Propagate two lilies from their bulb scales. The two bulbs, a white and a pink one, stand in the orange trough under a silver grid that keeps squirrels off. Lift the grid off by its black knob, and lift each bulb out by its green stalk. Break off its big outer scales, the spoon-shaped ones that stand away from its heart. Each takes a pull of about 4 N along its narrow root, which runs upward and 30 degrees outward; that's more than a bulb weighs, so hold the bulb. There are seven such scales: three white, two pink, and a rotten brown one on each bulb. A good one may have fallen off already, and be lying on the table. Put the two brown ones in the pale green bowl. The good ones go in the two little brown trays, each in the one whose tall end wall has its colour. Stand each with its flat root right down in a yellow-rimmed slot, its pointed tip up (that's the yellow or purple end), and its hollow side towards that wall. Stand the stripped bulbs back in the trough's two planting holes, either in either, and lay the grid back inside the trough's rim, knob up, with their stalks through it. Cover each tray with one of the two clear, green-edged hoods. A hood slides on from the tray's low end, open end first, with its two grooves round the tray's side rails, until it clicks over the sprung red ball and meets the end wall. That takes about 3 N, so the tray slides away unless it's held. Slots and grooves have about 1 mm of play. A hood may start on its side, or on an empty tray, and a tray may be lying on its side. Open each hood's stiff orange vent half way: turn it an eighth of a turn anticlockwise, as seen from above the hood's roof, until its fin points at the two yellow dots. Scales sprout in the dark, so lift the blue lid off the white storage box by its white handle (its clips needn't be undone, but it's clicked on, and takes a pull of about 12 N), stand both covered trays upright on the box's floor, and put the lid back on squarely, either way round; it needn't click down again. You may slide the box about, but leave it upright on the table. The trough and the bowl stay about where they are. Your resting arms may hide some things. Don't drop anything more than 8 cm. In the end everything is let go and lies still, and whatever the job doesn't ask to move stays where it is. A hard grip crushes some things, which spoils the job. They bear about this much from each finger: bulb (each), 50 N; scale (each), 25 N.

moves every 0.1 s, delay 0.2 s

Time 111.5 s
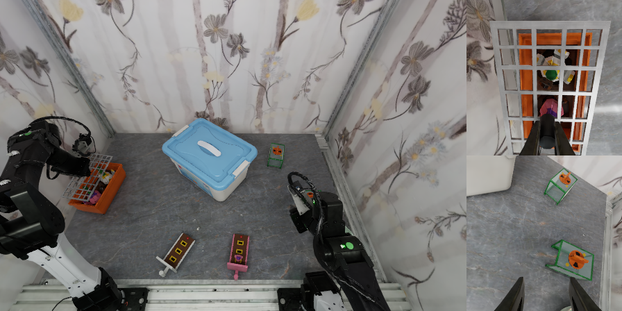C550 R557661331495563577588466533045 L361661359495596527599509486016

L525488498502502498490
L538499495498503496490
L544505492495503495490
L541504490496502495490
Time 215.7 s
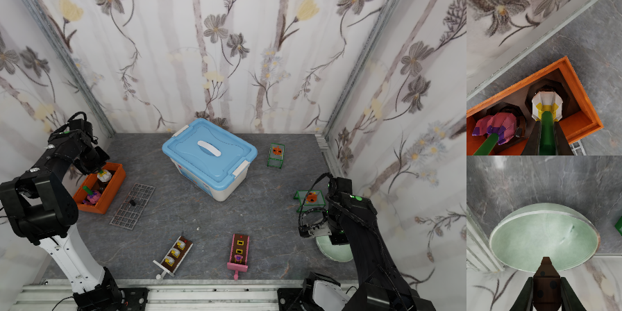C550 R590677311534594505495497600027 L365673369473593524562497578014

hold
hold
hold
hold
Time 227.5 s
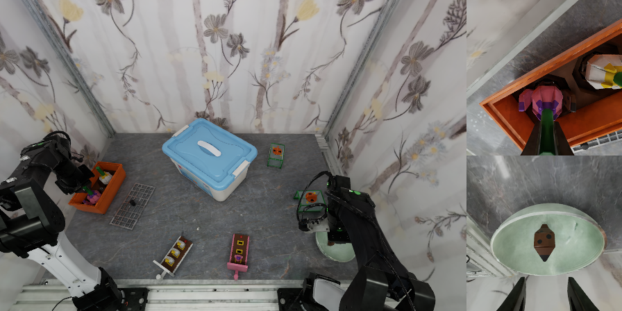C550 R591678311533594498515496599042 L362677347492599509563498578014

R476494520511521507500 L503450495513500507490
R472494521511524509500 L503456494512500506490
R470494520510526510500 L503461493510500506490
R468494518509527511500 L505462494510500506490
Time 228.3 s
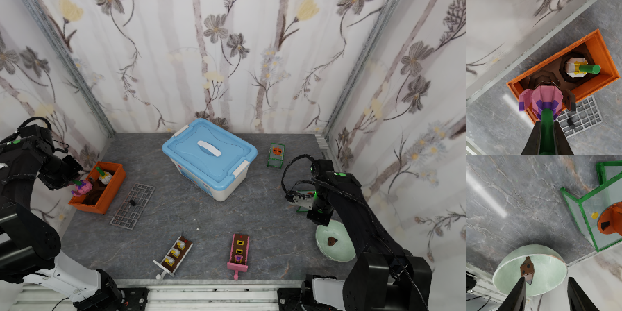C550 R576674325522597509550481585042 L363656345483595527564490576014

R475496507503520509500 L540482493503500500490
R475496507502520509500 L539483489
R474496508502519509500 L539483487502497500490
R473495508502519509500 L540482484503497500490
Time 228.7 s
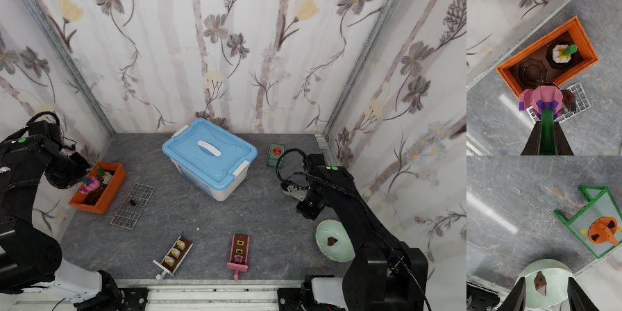C550 R569672329515598510567482572042 L375651344485594530566487574014

R473495507501519509500 L539483482503497500490
R473495506501519509500 L538484480502497500490
R473495506500520509500 L538486481502497500490
R472495505500520509500 L538488482502496500490
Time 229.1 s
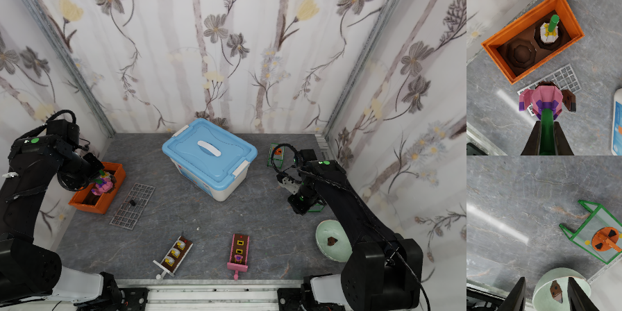C550 R561671332509599511579486560042 L389647340488595530568486572014

R471495505499520509500 L538489482502496500490
R471495504499520509500 L538491482502496500490
R471495503498520509500 L537492483503496500490
R471495503498519509500 L537492483503496500490
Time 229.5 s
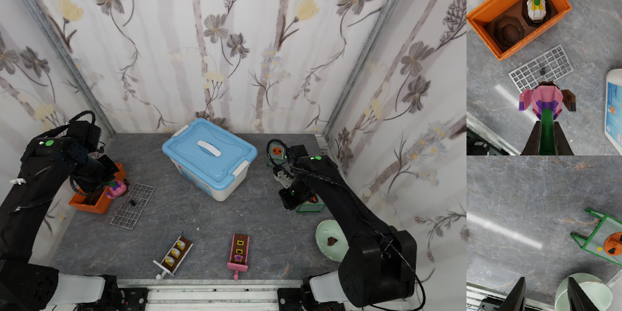C550 R553669334503599510589492545042 L404645336491595529569486571014

R471495502497519509500 L536493483503495500490
R471494501496519509500 L536494484503495501490
R470494501496519509500 L535493484504495501490
R470494500495519509500 L534493483505495500490
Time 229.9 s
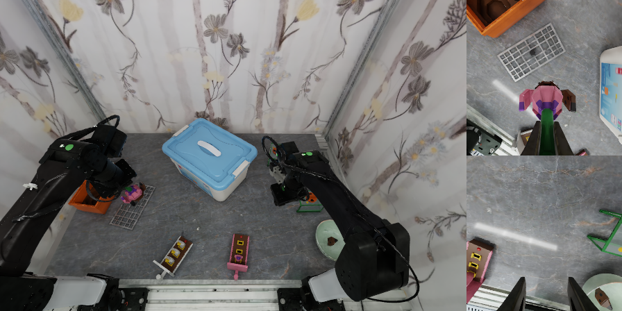C550 R544668335497600508595500530042 L419645332493596528571485569014

R470495498495519508500 L533492482506495500490
R470495498494520508500 L532491482506495500490
R470495497494519508500 L532492481506495500490
R470494497494519508500 L532492482506495499490
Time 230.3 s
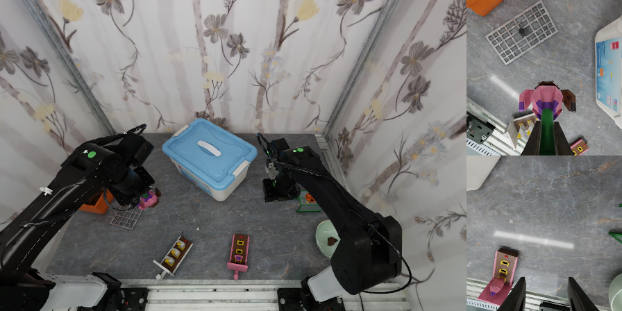C550 R535666335491599506599508514042 L433645326494596528573485567014

R470494496493519507500 L532492483507495499490
R470494495492519507500 L534494486507495499490
R470494495492519507500 L535497488507496499490
R471495493491519506500 L535499490507496499490
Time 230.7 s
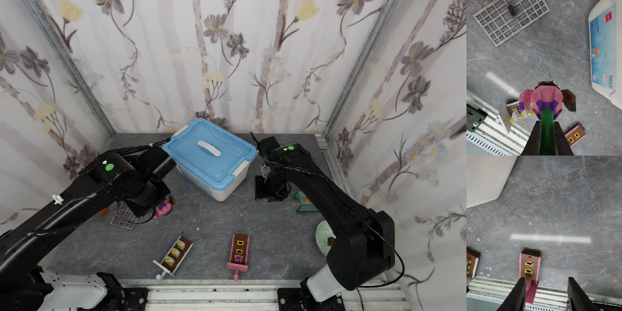C550 R525664334484599503599516494042 L448645318496595530574483565014

R471495492491518506500 L536501492507496498490
R470495492490518506500 L538501494508496497490
R471495491490518505500 L540502496508496497490
R469494490489519505500 L540503495508496496490
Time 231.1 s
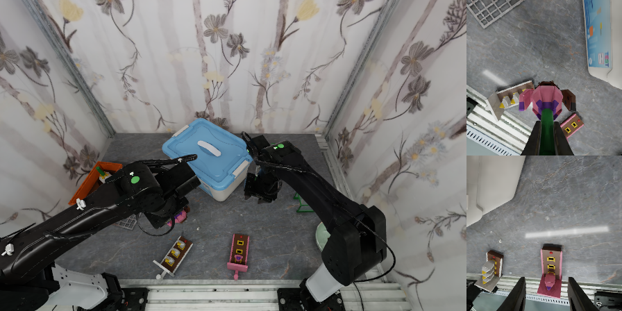C550 R517662333479598499596520479042 L458647313496595530575483563014

R467493488488521505500 L541503494508496496490
R472494489489518504500 L531501496508496496490
R470494487487519504500 L526499497508497496490
R470494486486519503500 L520498498508497496490
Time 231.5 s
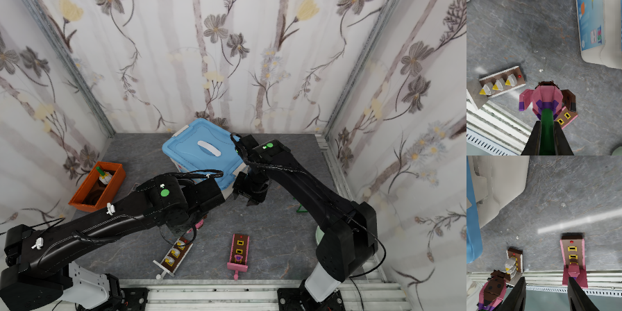C550 R507660330474596494590522462042 L472651309498595532576480562014

R475496487488516502500 L515496500507497497490
R481497489490513501500 L510495503507497497490
R486498491492511501500 L505493506506497498490
R487498493492510501500 L502492506506498498490
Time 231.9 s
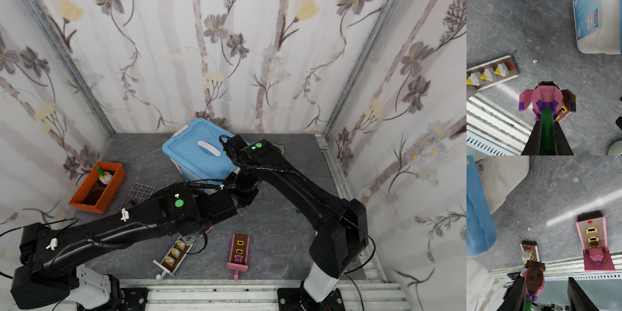C550 R498658326469594488581520445042 L478653307500594534575477563014

R487498492493509501500 L502492505506498499490
R487498492493508500500 L502493505506499499490
R487498491493507500500 L502493504505499499490
R487498492493507500500 L501495503503499499490
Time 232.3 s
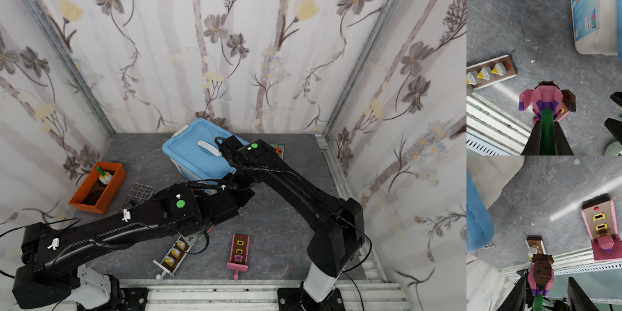C550 R495657325467593486577517438042 L479653307500593536574475563014

R489499492494506500500 L500497502
R491500493494506500500
R491500493495505500500
R491499493495505500500
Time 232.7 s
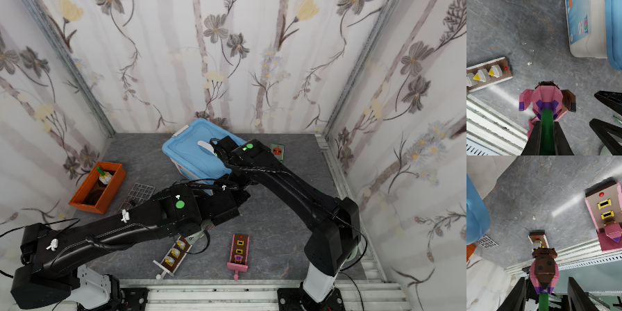C550 R491656323466592483573515433042 L479651308500592539573473563014

R491499493495504500500
R493500495496503500500
R495501496497502499500
R497502497
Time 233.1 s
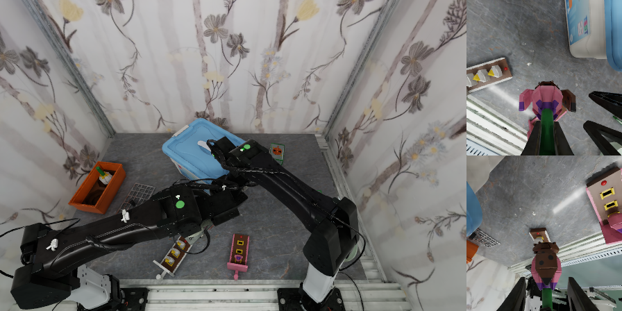C550 R489655321464592481570513429042 L479651308500592539573473563014

R498502497
R498502498
R499502498
R499501498
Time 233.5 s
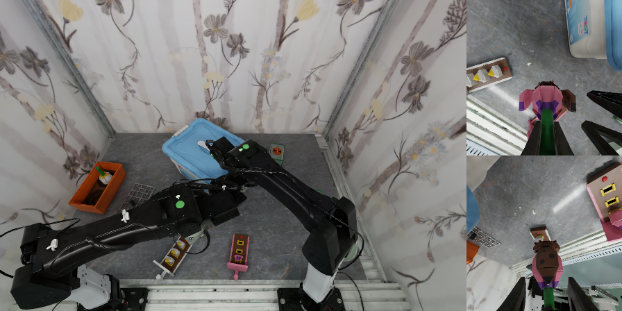C550 R489655321464591481569511428042 L479651308500592539573473563014

hold
hold
hold
hold
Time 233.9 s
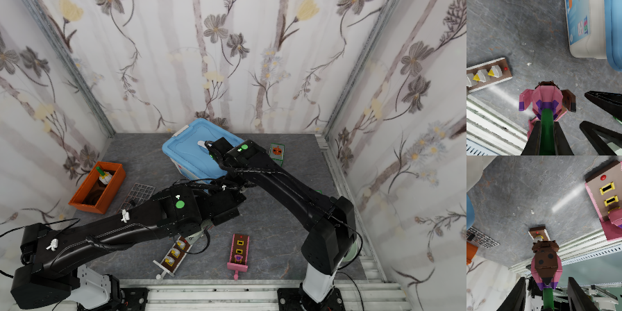C550 R489656320465592480569510428042 L479651308500592539573473563014

hold
R496506498502499503500
R493511497504498506500
R493515496505497507500
R494509498505498506500
R494501502505499506500
R495498503504499504500
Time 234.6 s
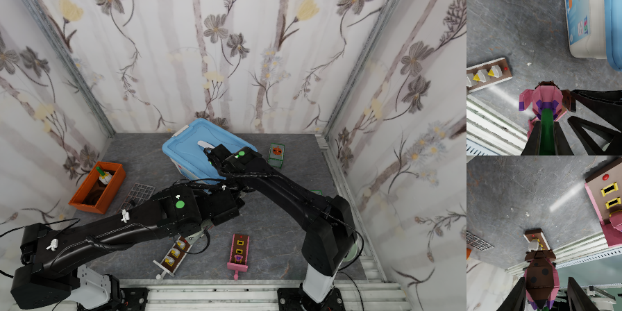C550 R488662318465591478570509429042 L479651308500592539573473563014

R497501500503499502500
R499504499501500501500
R499507499
R501507499
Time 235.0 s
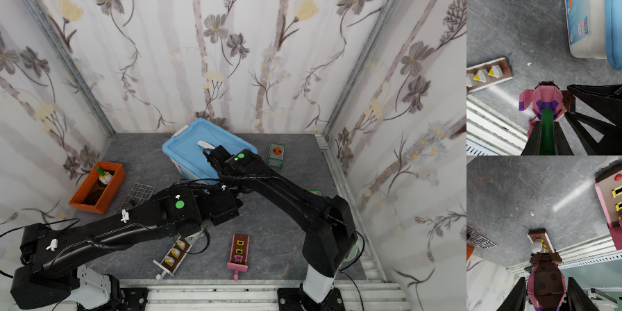C550 R486662319463591480570513430042 L479651308500592539573473563014

R501506499500500500495
R501504499500500500495
R501503499
R501503499
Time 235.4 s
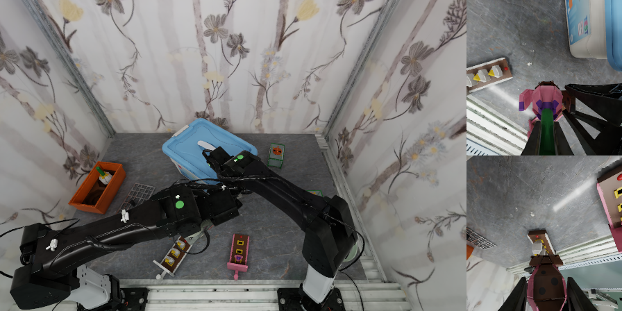C550 R486663319463591480570513430039 L479651308500592539573473563014

R501503499
R501503499
R501502499500500500495
R501500500501500500495
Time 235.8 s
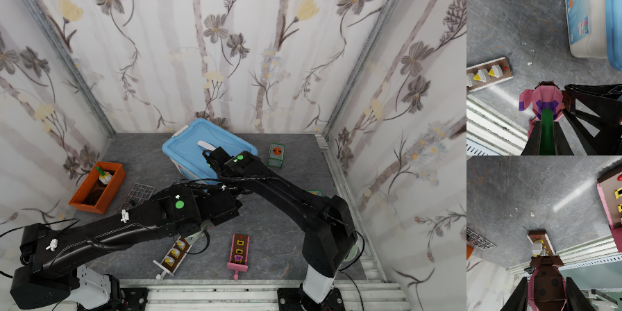C550 R486664319463591479570513430038 L479651308500592539573473563014

R500499500501500500495
hold
hold
hold
